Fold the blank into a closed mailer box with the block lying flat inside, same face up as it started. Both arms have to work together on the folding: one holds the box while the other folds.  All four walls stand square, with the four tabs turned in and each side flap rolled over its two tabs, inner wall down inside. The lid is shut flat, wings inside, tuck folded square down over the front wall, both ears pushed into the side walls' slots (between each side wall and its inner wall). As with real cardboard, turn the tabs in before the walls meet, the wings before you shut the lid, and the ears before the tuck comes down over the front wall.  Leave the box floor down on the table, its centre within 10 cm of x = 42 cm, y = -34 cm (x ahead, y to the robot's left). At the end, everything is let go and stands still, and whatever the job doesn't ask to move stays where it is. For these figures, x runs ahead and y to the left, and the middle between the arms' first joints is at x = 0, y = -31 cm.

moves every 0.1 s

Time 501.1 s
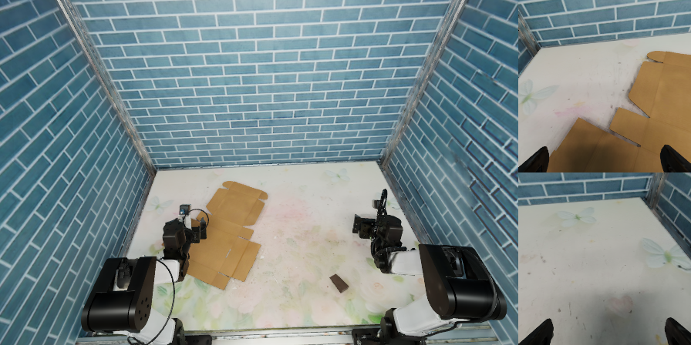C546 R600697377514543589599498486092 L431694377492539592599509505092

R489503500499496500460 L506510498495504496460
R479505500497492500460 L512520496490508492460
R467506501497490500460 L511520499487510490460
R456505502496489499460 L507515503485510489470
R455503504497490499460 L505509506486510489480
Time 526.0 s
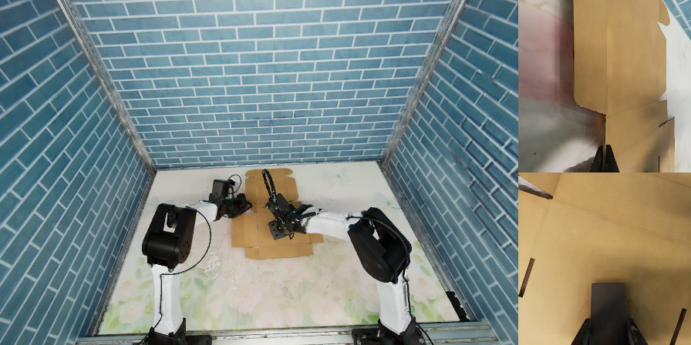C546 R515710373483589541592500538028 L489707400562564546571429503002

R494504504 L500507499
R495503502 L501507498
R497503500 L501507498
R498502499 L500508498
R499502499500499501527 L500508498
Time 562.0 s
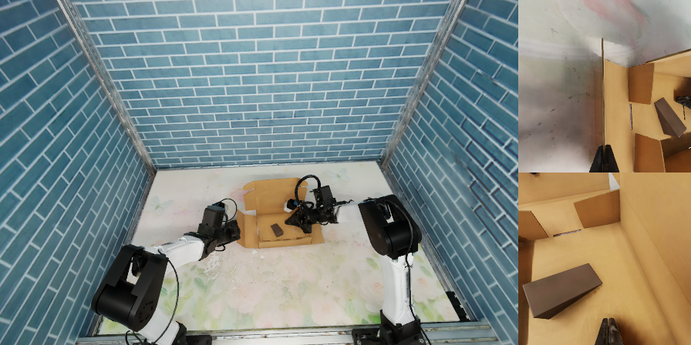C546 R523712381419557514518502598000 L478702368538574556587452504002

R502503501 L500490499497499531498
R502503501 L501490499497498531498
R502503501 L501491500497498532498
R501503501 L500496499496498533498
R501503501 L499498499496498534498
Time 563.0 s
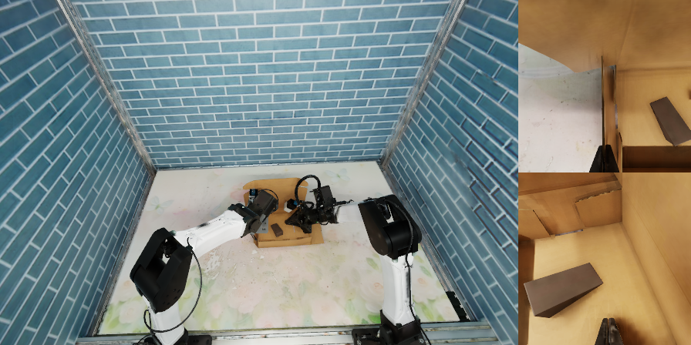C546 R523712381419557514518502598000 L492692370495584553600504503002

R502503501 L494505502498497510514
R501503501 L491506501498497508507
R501503501 L490505501499497508500
R502503501 L490505501499497507500
R502503501 L489505501499497508500
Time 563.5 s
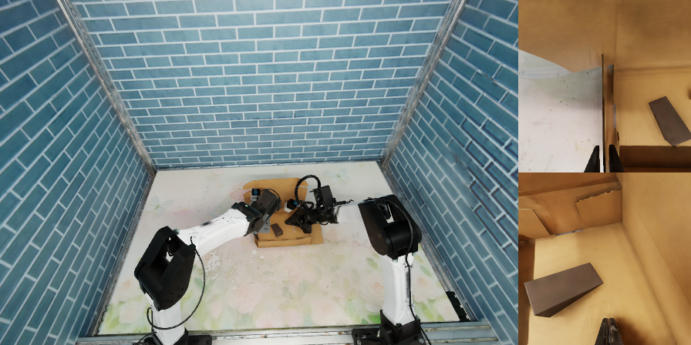C546 R523712381419557514518502598000 L493692370493585553600506503008

R502503501 L490505502499497507500
R501503501 L491505501499498506500
R502503501 L493504500499498505500
R502503501 L495502500499499503500
R502503501 L497501500
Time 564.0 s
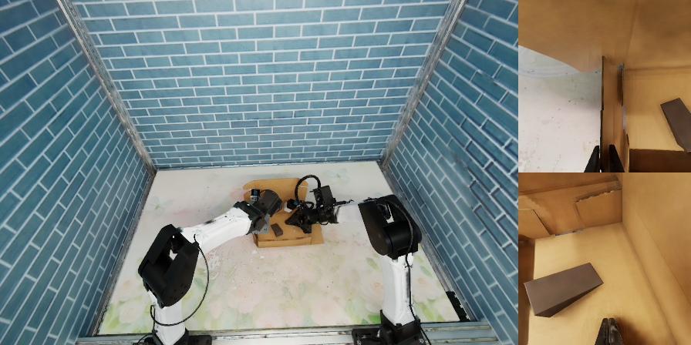C546 R523712381419557514518502598000 L491693370487585552599512505008

R501503501
R501503501
R502503501 L499496499
R502503501 L499491498500500498500
R502503501 L505482502500500491500
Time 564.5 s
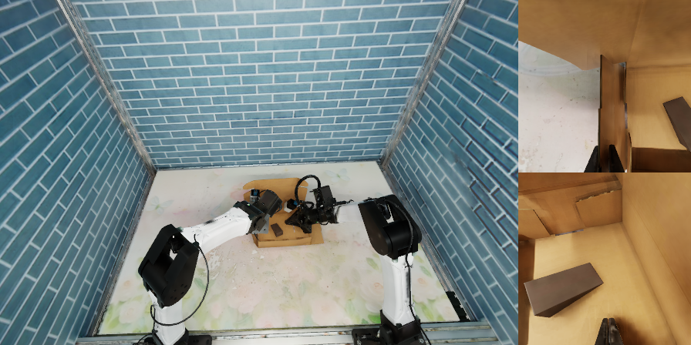C546 R523712381419557514518502598000 L490693370486585551599513505008

R501503501 L511473506501500483500
R501503501 L508468508502501475500
R502503501 L502466508503501470500
R502503501 L496474507504501469500
R502503501 L495486504503502470500
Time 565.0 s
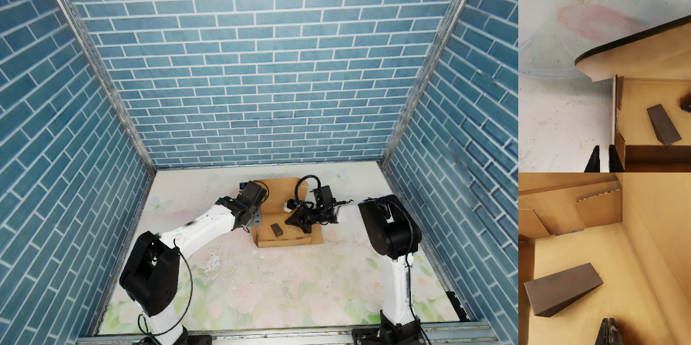C546 R523712381419557514518502598000 L487686372505586551599489509008

R501503501 L500501502503504471509
R502503501 L506507501504505472509
R502503501 L514505502505505474524
R502503501 L520498505507505475519
R501503501 L521496508508504480528
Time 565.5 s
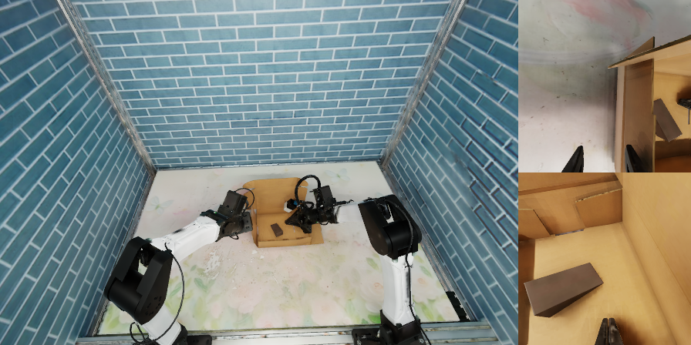C546 R523712381419557514518502598000 L485696370524584549594467510039

R501503501 L517498508508504485519
R502503501 L518502507508503489510
R502503501 L519507507506503491500
R502503501 L520512504505503493489
R501503501 L520514500504503494489
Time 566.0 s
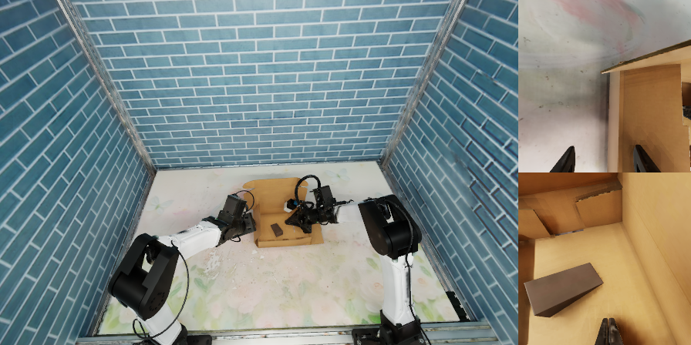C546 R523712381419557514518502598000 L488700372529580553591461509046

R501503501 L518512496503503498491
R502503501 L516508497503503503500
R502503501 L511507497502502510500
R502503501 L508506497501502515500
R501503501 L508503497500501520500
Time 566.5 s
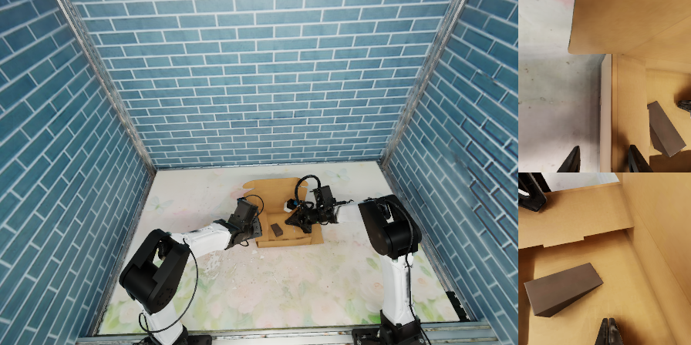C546 R523712381419557514518502598000 L493703371523582553595469507040

R502503501 L508500498500501522500
R502503501 L508499499500501523500
R502503501 L506500500499501522500
R501503501 L502504501499500519500
R501503501 L500506501498500515500
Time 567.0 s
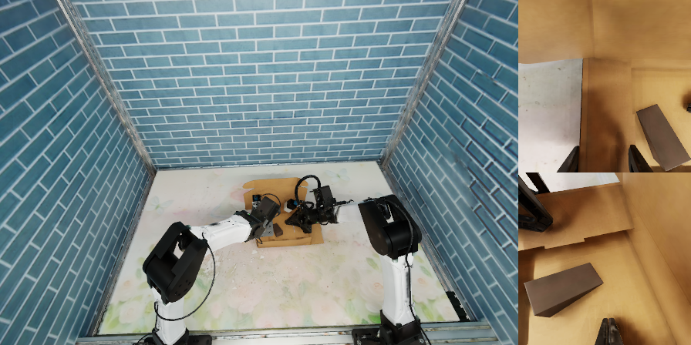C546 R523712381419557514518502598000 L498703372502585553600493507040

R502503501 L496508500499501509500
R502503501 L495507499499501505500
R502503501 L495506499500502503500
R501503501 L494508497
R502503501 L493509496
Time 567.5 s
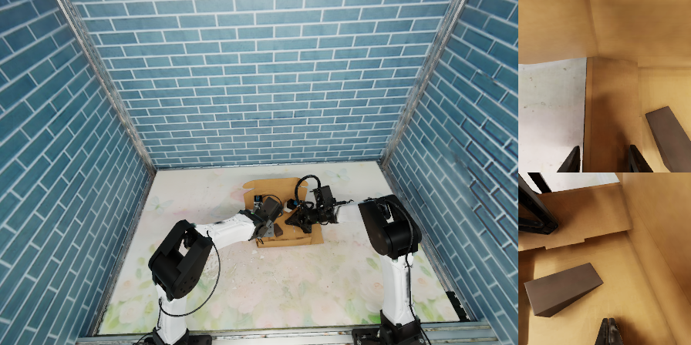C546 R523712381419557514518502598000 L497705372497585552600499507040

R502503501 L494509496
R502503501 L497505498
R501503501
R501503501
R501503501
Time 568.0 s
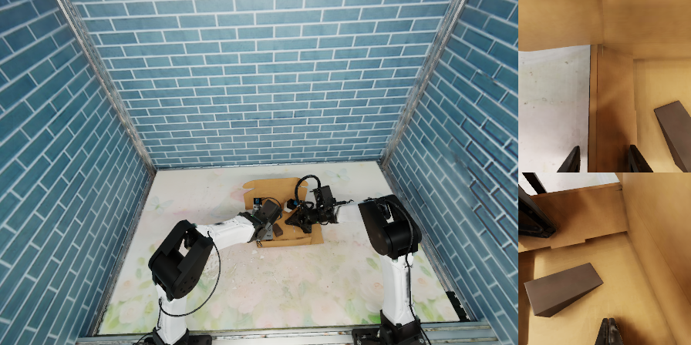C546 R523712381419557514518502598000 L495707371496586551600501506040

R502503501
R502503501
R502503501 L501497501
R502503501 L501497501
R502503501 L500497500
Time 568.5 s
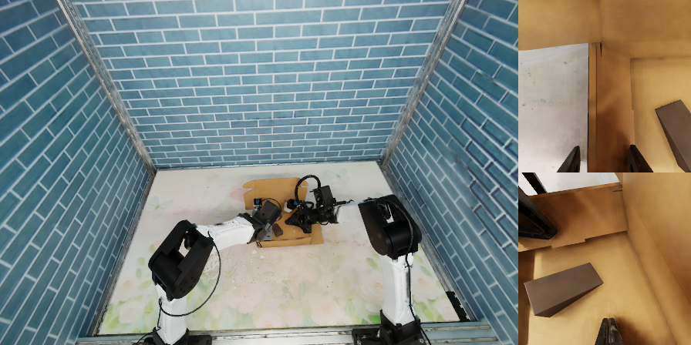C546 R523712381419557514518502598000 L495708371496585552600501505040

R502503501 L501497500
R501503501 L501497499
R501503501 L501497500
R501503501 L501497500
R502503501 L501497499
R502503501
R502503501
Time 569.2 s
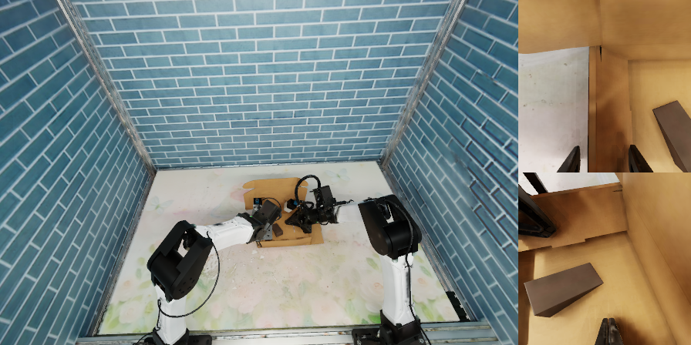C546 R523712381419557514518502598000 L496707371497585552600500505040

R501503501
R501503501
R502503501
R502503501
R502503501
R502503501
R502503501
R501503501
R501503501
R502503501 L499501499
R502503501 L498501499
R502503501 L498501499500500500481
R501503501 L498501499500500500481
R501503501 L499499500500500499475
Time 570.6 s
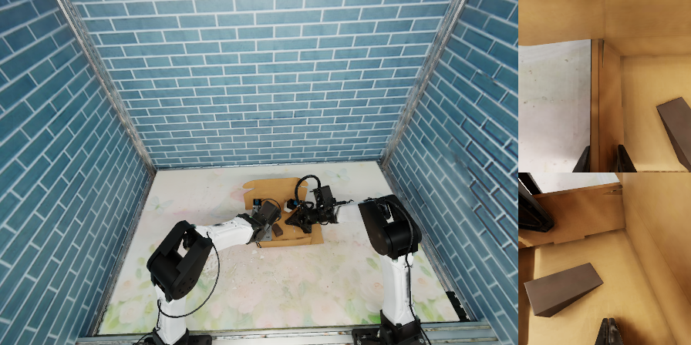C546 R523712381419557514518502598000 L495708370497586551600501505018

R502503501 L499498501501500499485
R502503501 L500497502501499499494
R502503501 L501497502
R501503501 L501497502
R501503501 L501497502
R502503501 L501497502
R502503501 L501497502
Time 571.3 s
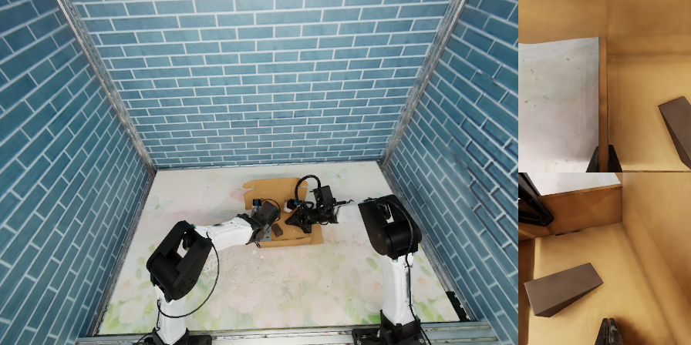C546 R523712381419557514518502598000 L495708370497586551600501505006

R502503501 L501497502501500499520
R501503501 L501497502501500499520
R501503501 L501498502501500499511
R502503501
R502503501
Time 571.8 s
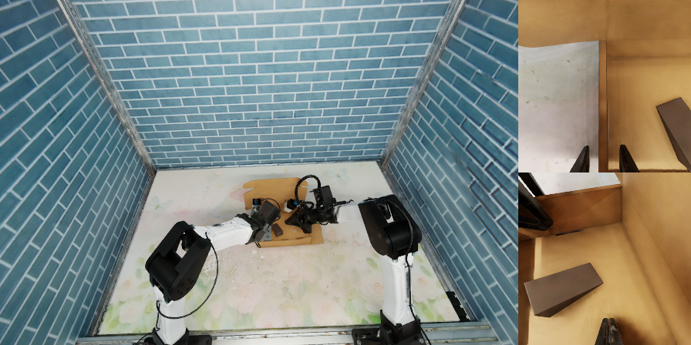C546 R523712381419557514518502598000 L495707370497585552600500505025

R502503501
R502503501 L496491495
R502503501 L492481489
R501503501 L495466491499500499500
R501503501 L500457496499501497500
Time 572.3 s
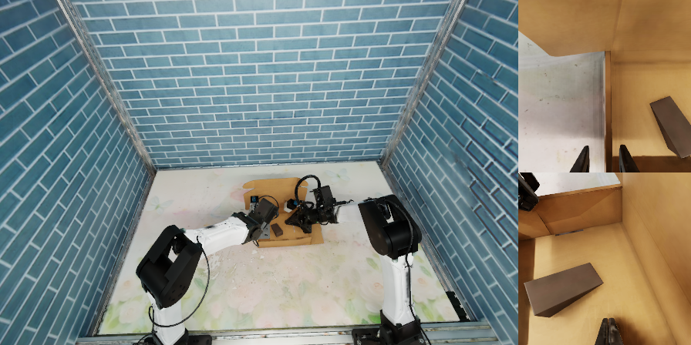C546 R523712381419557514518502598000 L494699370500584554600497505025

R502503501 L506462500498502491500
R502503501 L508468501497503485500
R502503501 L498476499497504481500
R501503501 L492479499497505478500
R502503501 L485484499498507476500
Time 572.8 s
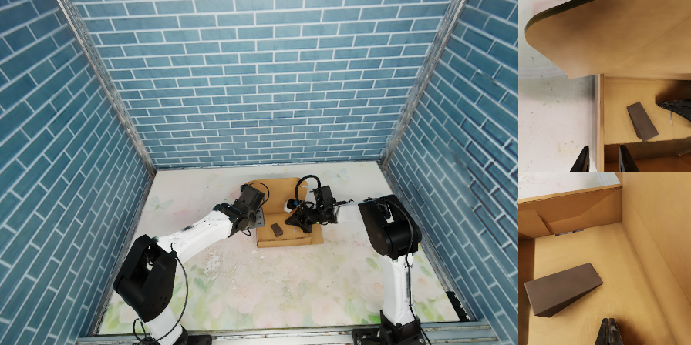C546 R523712381419557514518502598000 L491686371518582554597475506025

R502503501 L484486500499508475500
R502503501 L484487503500510474524
R501503501 L486485505501511473524
R501503501 L489483507503512473513
R502503501 L493481508504513473500
